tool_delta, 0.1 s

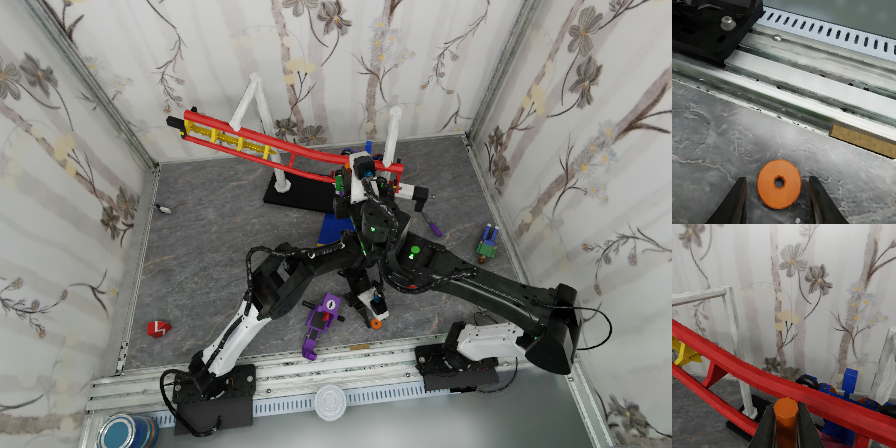R 14 566 456, -29 0 96, 96 1 29, 14. L 85 947 257, 35 62 -70, -89 0 -45, 42. Camera 961, -2 86 51, 100 2 0

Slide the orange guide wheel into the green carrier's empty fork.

R500500500500500500497 L500500500500500500501
